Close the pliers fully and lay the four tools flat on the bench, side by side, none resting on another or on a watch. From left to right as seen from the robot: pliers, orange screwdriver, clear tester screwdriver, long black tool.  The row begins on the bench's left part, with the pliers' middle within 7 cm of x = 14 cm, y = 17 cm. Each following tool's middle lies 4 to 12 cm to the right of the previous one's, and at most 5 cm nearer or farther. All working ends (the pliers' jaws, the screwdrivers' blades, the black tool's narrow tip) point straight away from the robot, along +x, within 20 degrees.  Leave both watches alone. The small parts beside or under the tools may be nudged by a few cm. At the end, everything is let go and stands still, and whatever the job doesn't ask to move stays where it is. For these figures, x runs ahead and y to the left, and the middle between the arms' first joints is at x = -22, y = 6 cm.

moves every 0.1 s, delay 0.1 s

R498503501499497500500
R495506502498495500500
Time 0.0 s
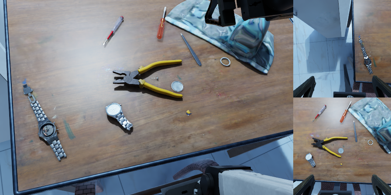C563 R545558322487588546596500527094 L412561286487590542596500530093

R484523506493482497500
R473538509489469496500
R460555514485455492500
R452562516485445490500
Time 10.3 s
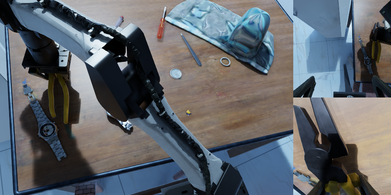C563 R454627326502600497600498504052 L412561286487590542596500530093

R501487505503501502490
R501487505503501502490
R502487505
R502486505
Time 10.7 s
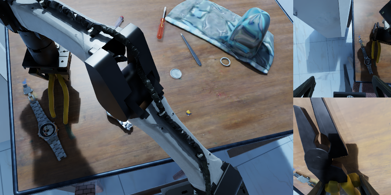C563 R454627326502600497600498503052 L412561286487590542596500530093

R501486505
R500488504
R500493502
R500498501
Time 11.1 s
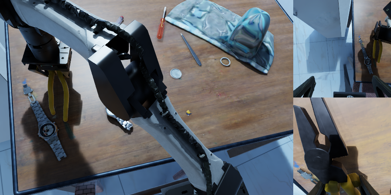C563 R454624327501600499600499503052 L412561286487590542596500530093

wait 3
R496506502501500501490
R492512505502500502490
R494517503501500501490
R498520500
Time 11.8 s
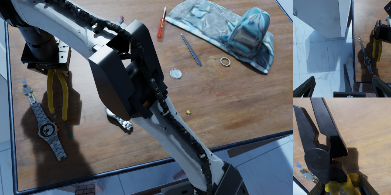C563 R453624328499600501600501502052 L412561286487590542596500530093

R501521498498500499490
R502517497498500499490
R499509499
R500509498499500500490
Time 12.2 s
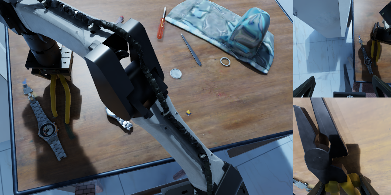C563 R454630328501600500600499502052 L412561286487590542596500530093

R501506498
R499502499
R499502499
R499502499
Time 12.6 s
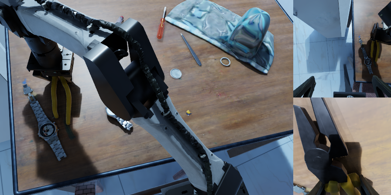C563 R454631328502600499600498502052 L412561286487590542596500530093

R500502498
R500502498
R500501498
hold
hold
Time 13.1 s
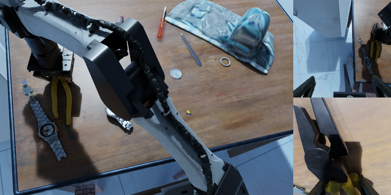C563 R454632328502600499600498502052 L412561286487590542596500530093

R499499499500500500525
R499498499500500500525
R499485499501500501522
R500475499502499502500
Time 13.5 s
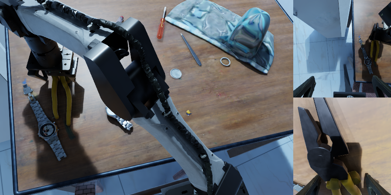C563 R454630328501600500600499502075 L412561286487590542596500530093

R501464500503499504500
R501458500504499505500
R507463505504500504469
R513473509502501501469
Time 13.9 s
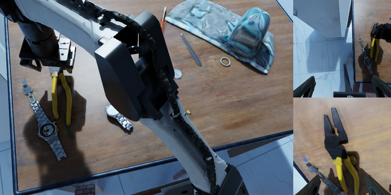C563 R454617328494600504600506502069 L412561286487590542596500530093

R532490524500503496482
R548503536499504492500
R563510546499504490500
R569510551501503490500
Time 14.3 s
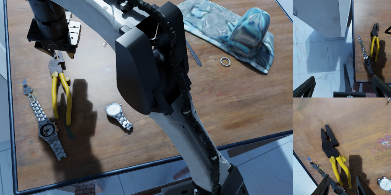C563 R462610336494600506600507496045 L412561286487590542596500530093

R570510551503502491500
R568509550505501493500
R566509551506500495500
R563508554508500496500
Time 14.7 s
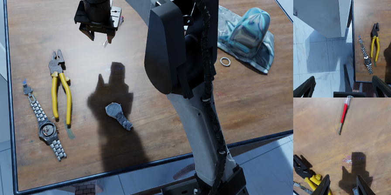C563 R486611351500600507599501488045 L412561286487590542596500530093

R562508557509500496500
R563510557508501496500
R562510560510501496500
R560510565512501497500
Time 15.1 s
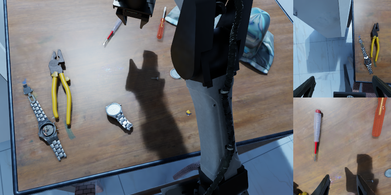C563 R507609367501599516598502481045 L412561286487590542596500530093

R554524564511500496500
R548538559510500496500
R533552537502498495500
R521557519496497494500
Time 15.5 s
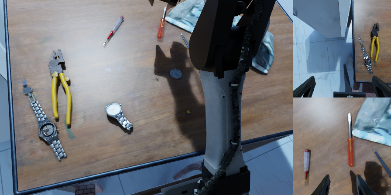C563 R526607385502595530597506476045 L412561286487590542596500530093

R510553507493497495500
R503550500491496495500
R502542499492497496500
R501536500494497496500
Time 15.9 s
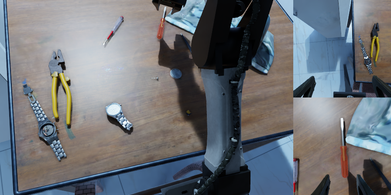C563 R530613387504596528597503476045 L412561286487590542596500530093

R501533500494498496500
R502531500495498497500
R501531500495498497500
R501531501495498497500
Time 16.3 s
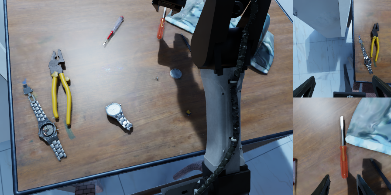C563 R530614387504596527597503477045 L412561286487590542596500530093

R501529501495498497500
R501523500496499497500
R500509502
R500495503
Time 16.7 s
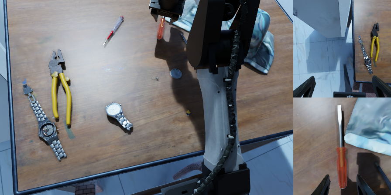C563 R530624386506598521598499478045 L412561286487590542596500530093

R499491503
R499495501
R499497499
R498497499
